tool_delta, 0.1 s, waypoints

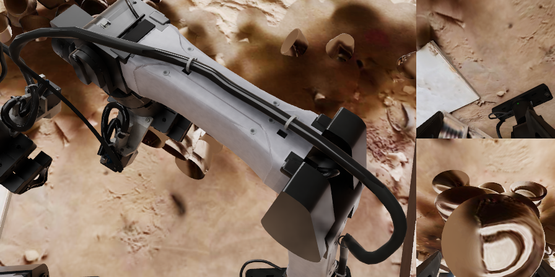R -40 512 273, 17 95 25, -86 2 51, 91. L -257 511 176, 0 100 0, 84 0 -55, 90. Camera 681, 7 91 40, 100 -7 0

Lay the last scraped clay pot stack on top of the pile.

R496508470500501500501 L500500500499499499501
